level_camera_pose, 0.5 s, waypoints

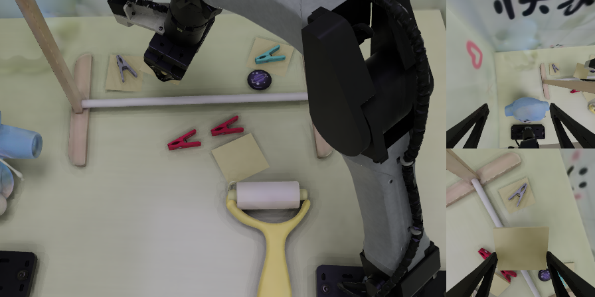R -89 604 450, -28 95 14, 39 -2 92, 75. L -420 381 394, 2 87 49, 100 1 -5, 93. Camera 703, -1 90 43, 100 1 0
R478651362472595514539498592075 L395595349502587549600501495093

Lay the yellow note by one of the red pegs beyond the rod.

R476661373470595500505501600071
